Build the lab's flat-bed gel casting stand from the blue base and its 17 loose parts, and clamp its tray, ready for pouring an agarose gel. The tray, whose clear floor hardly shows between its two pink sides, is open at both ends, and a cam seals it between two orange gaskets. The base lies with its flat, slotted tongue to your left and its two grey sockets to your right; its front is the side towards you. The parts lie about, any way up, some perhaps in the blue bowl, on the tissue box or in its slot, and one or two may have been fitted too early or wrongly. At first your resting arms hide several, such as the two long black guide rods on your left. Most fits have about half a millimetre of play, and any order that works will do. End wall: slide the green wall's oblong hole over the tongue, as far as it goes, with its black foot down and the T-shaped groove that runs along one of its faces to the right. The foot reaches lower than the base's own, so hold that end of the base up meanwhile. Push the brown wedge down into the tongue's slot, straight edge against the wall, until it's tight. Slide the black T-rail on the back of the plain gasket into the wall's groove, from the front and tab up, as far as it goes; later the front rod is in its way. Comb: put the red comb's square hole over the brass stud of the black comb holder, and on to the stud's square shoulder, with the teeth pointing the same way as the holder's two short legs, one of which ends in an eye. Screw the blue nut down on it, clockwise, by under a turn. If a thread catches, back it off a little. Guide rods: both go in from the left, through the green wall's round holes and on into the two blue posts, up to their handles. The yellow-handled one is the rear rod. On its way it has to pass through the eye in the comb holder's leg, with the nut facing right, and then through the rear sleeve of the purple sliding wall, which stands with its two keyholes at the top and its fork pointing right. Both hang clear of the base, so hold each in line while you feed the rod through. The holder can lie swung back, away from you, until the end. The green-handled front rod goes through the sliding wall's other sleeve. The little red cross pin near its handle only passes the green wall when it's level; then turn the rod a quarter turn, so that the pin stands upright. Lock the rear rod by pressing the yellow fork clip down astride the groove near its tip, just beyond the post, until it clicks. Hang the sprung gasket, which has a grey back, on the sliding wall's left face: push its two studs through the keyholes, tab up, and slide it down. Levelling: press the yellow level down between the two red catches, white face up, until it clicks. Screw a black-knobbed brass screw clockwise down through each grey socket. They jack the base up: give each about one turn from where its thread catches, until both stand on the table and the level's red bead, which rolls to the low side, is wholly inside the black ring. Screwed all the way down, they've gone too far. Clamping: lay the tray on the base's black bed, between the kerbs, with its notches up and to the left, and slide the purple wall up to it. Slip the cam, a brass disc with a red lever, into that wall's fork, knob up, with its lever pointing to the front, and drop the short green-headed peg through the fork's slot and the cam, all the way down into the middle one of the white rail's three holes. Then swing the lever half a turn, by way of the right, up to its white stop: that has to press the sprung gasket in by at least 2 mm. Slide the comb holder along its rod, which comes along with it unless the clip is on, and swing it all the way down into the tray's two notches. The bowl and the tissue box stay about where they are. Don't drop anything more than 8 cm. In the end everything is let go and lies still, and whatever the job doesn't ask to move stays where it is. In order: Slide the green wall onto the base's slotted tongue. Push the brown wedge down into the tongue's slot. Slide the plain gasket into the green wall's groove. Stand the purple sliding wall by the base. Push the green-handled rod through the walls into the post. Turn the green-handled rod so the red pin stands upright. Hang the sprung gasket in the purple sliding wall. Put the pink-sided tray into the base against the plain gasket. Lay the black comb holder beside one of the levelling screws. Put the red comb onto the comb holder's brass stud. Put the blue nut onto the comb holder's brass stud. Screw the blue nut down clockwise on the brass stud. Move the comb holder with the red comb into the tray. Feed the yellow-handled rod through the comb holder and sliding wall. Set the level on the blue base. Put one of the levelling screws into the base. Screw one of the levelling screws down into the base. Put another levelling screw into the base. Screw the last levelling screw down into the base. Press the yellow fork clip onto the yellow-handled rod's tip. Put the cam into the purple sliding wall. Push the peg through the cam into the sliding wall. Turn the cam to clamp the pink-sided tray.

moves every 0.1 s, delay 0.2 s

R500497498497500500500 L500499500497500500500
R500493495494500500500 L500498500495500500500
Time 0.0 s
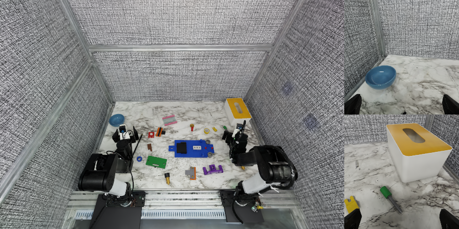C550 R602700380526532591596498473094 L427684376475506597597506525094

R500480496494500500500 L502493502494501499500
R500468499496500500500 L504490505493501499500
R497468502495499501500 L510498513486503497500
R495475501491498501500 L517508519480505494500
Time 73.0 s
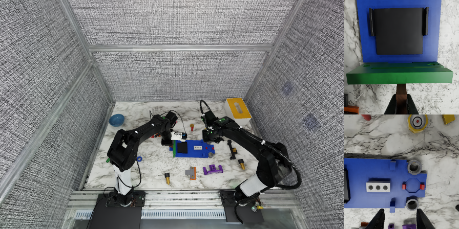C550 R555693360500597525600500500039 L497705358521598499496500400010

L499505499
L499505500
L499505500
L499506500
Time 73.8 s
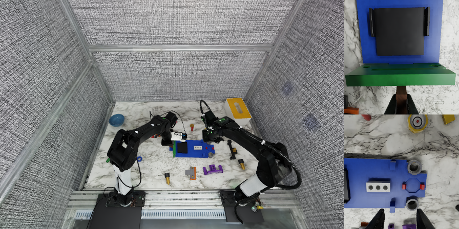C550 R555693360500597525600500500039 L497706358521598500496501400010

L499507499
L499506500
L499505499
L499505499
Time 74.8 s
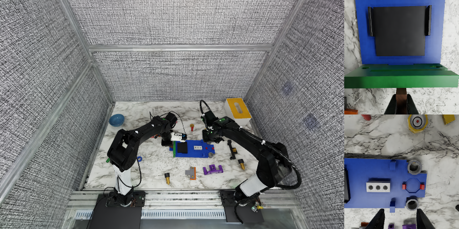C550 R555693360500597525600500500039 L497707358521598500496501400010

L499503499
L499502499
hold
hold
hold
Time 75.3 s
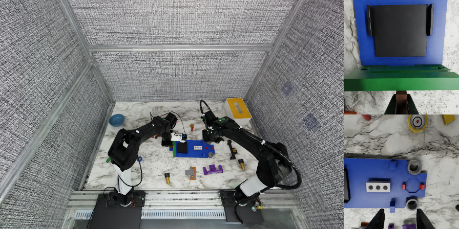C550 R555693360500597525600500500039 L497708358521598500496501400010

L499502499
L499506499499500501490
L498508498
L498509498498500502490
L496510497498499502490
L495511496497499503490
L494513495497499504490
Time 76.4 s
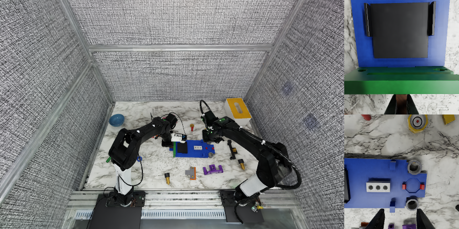C550 R555693360500597525600500500039 L497710359521598500496500400010

L493512494497499504490
L493512494497499504490
L493512494497499504490
L493512495497499504490
L493512495497499504490
L493512495497499504490
L493512494497499504490
L493512494497499504490
L493512495497499504490
L493512495497499504490
L493512495497499504490
L493512494497499504490
L493512494497499504490
L493512494497499504490
L493512495497499504490
L493512495497499504490
L492512494495499505490
L492512494494499506490
L493512494494499506490
L493512494495499506490
L493512494495499505490
L492512495495499505490
L493512495495499505490
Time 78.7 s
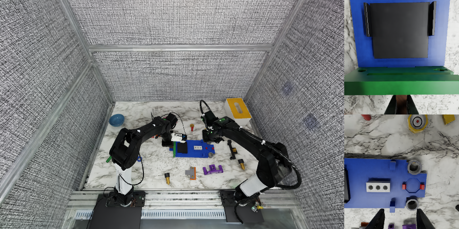C550 R555693360500597525600500500039 L497710359520598498496499400010

L493512494496499505490
L494512494496499504490
L493512494496499504490
L493512494496499504490
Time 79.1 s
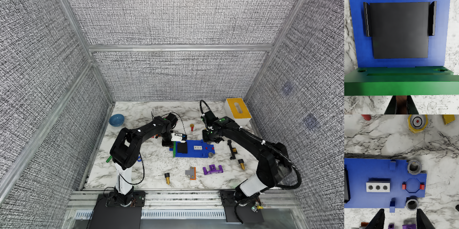C550 R555693360500597525600500500039 L497710359520598498496498400010

L493512494496500504490
L494512493496500504490
L494512493496500504490
L494512494496499504490
L493512494496499504490
L493512494496499504490
L494512493496500504490
L494512493496500504490
L494512494496499504490
L493512494496499504490
L493512494496499504490
L494512494496500504490
L494512493496500504490
L494512493496500504490
L494512494496499504490
L493512494496499504490
L497506497498500502490
L501500500500500500490
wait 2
L500500500500500500525
L500500500500500500525
L500500500500500500519
L500497501
L500496501
L501496501
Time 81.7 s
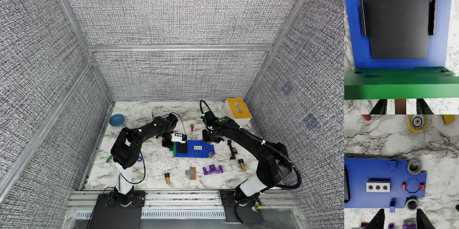C550 R555693360500597525600500500039 L497711358519598497496497400034

L495484498500500500500
L490472495499501502500
L487463501500502504512
L485454511503503505512
L482461533505506512506
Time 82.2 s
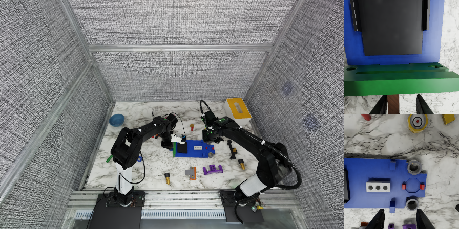C550 R555693360500597525600500500039 L495707357516598493495494400042

L478473547506508520500
L475497562505511527500
L469519565502513533500
L468532556501511530500
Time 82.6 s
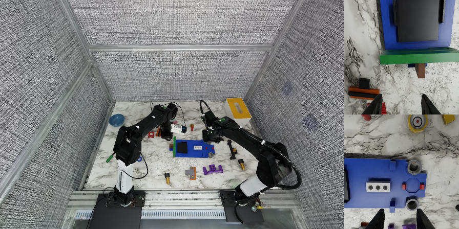C550 R555693360500597525600500500039 L494697373506600501490502401045

L471533547502510525500
L477524525501506516500
L486514513501503508500
L491504505501501504500
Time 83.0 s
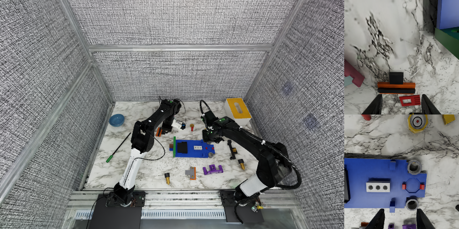C550 R555693360500597525600500500039 L488710389483598503481499402045

L494501504
L495500504
L496500504
L496500504
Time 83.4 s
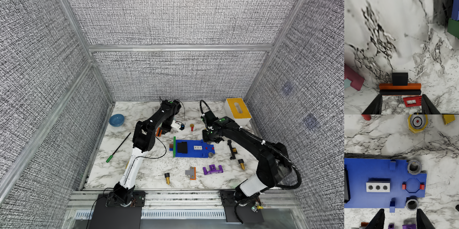C550 R555693360500597525600500500039 L487711390481598502480498402045

L496500503
L497501503
L499501502
hold
hold
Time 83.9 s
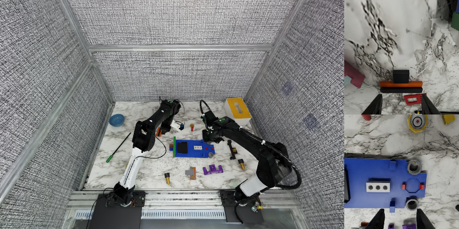C550 R555693360500597525600500500039 L486711390480598503480499402045

hold
L501510504502500499500
L500518507504500499500
L497526506503500499500
L496524506504500499500
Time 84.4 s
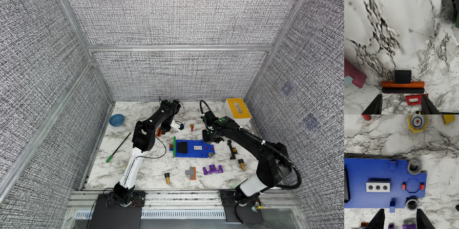C550 R555693360500597525600500500039 L486714391479598504480499402045

L497515506504500499500
L498508505503500499500
L499500504
L498500501501500499500
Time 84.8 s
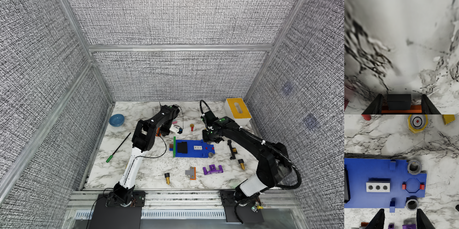C550 R555693360500597525600500500039 L484722390478598503480499402045

L498500500
L498500500
L498500500
hold
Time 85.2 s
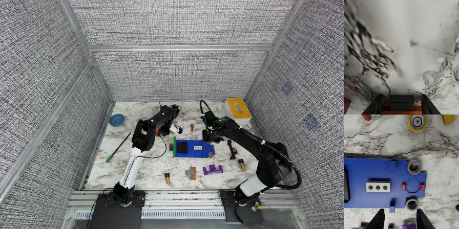C550 R555693360500597525600500500039 L485722391479598504479500402045

hold
hold
hold
hold
hold
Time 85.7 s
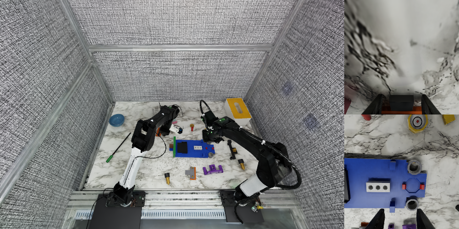C550 R555693360500597525600500500039 L485722391479598505479500402045

hold
hold
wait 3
L499500500500500501460
L499500500500500501460
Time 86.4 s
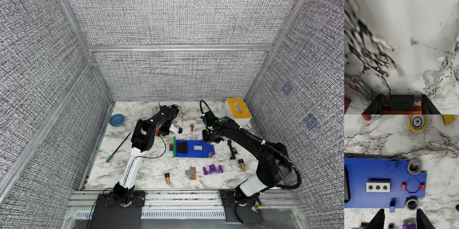C550 R555693360500597525600500500039 L484722391480598504480500402045

L501500501501500500475
L502500502501500500475
L502500501501500500475
R497498498498488501500 L500487498500500500490
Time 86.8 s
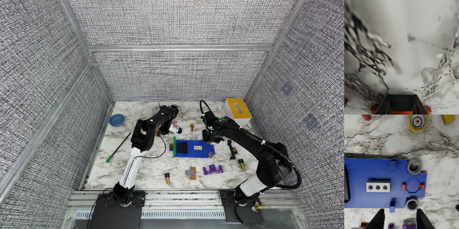C550 R555693360500597525600500500039 L484722390479598504480499402025

R493495496496477502500 L498474496498500501490
R487498497496460504500 L498462498499498501490
R483501498497448506500 L498452502501497500490
R479508499500437509500 L492444506505490498490
R477512500504430512500 L484440507508483496490
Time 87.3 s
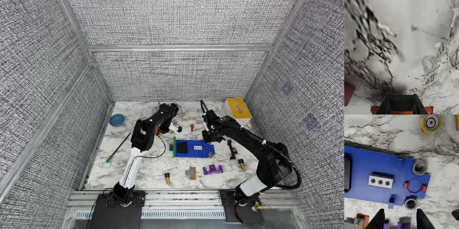C550 R553693359491598520596503527039 L484715393479598506481502402025

R476515501509429515500 L477427508513473490490
R476517499513429517500 L473413509518467485490
R477518498517433518500 L478400502521464478490
R477517498520437520500 L485395497524464472490
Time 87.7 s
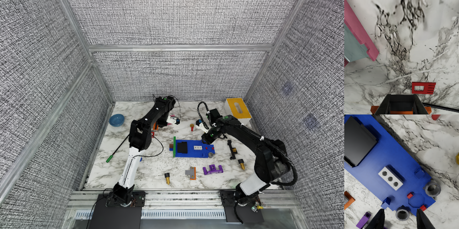C550 R549698360471595511561510579039 L476702397482598511502512401025

R479516498519449518500 L498401482522468464490
R481515499516460517500 L507412473520471459490
R485514496509476512500 L522424462517479452490
R488513494503487507500 L533430457517485448490
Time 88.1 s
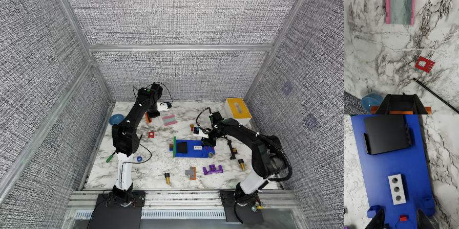C550 R545705360453588504513502599039 L469673393500595530540527413025

R491508493500494504500 L545445447515496447490
R493504495499497504500 L553454442515505446490
R494502494498498504500 L558473439514515450490
R495502493498498503500 L559484438513522453490
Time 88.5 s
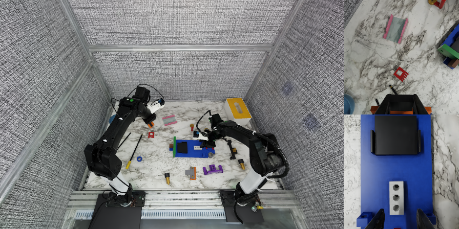C550 R544707360450586504505498600039 L474662374535584542561514422025

R495502493497498503500 L558496440514528458490
R495502493497498503500 L556502440515532462490
R496502494498498503500 L551507443517535465490
R497501494498498502500 L547509444519536467490
